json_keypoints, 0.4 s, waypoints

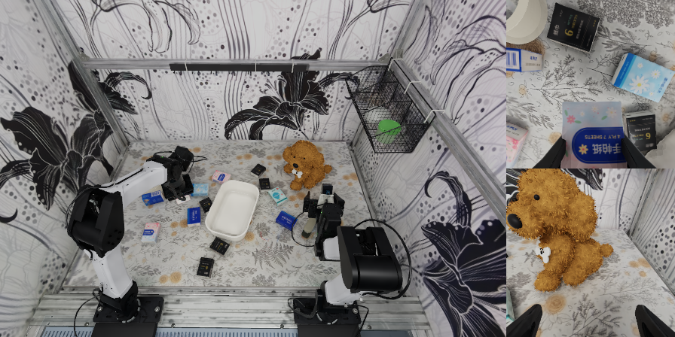R 361 -335 116, 96 -14 -24, -12 -99 7, 91. L 380 200 92, 25 11 -96, 41 -91 1, 44. Camera -142 -84 888, 63 1 -77, 1 -100 0
{"right": {"points": [246.0, -318.3, 144.6, 368.2, -280.0, 112.1, 354.5, -389.7, 120.2]}, "left": {"points": [350.3, 187.7, 208.0, 393.3, 171.1, 92.7, 367.0, 229.5, 92.3]}}

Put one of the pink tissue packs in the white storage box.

{"right": {"points": [257.0, -301.5, 162.7, 372.7, -256.8, 119.9, 368.3, -362.5, 129.4]}, "left": {"points": [345.4, 167.6, 217.2, 381.9, 151.8, 101.1, 367.0, 200.8, 101.1]}}
